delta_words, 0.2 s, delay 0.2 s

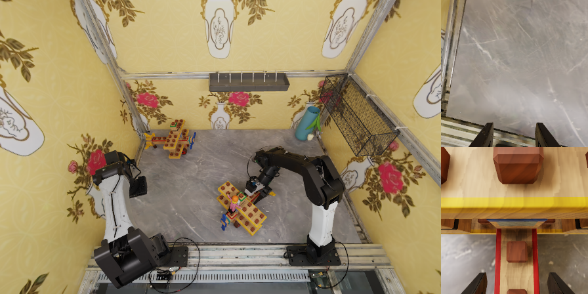R 128 798 366, -52 70 -48, -68 0 73, 52. L -345 691 347, -7 97 25, 96 0 26, 37. Camera 882, -1 76 65, 100 2 0

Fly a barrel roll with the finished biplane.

R right 16 up 25 away 15 tipnear 2 tipright 1 open 1 L right 0 tipaway 0 close 1
